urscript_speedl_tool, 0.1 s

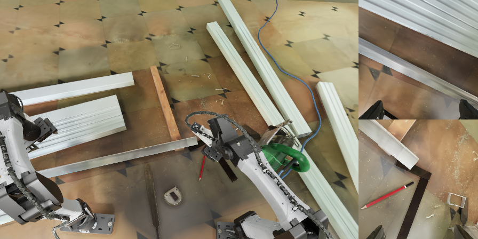R 138 739 386, -12 85 52, 58 -36 73, 74. L -483 716 384, -5 97 25, 71 -14 69, 79. Camera 949, 1 83 55, 100 -2 0

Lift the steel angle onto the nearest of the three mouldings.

speedl(in_tool([0.175, -0.170, 0.136, -0.05, 0.29, -1.01]), a=5) # right
rq_move(70) # right
speedl(in_tool([0.104, -0.150, 0.132, 0.22, -0.21, -1.17]), a=5) # left
rq_move(55) # left
